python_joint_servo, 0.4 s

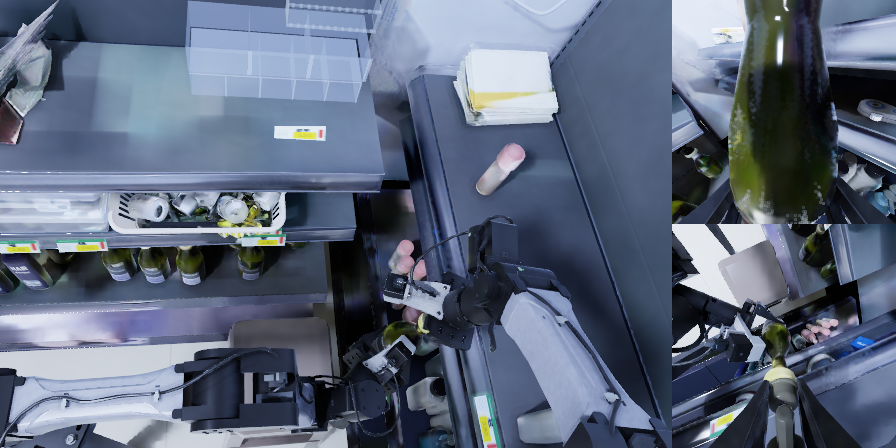R joints 11 96 64 -49 -5 -77, 311 -229 68, 12 13 -98, 99 -4 11, 29. L joints -71 169 97 56 -41 -7, 306 -219 -103, 86 -46 -22, -49 -87 -9, 66. Camera 4 0 828, 48 -4 -88, 25 -95 18
right.servo_j([0.188, 1.667, 1.111, -0.862, -0.096, -1.343])
right.gripper.move(0.029)
left.servo_j([-1.231, 2.956, 1.692, 0.977, -0.724, -0.116])
left.gripper.move(0.066)

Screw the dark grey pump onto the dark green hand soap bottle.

right.servo_j([0.178, 1.698, 1.081, -0.827, -0.102, -1.333])
right.gripper.move(0.000)
left.servo_j([-1.231, 2.951, 1.693, 1.018, -0.728, -0.105])
left.gripper.move(0.025)
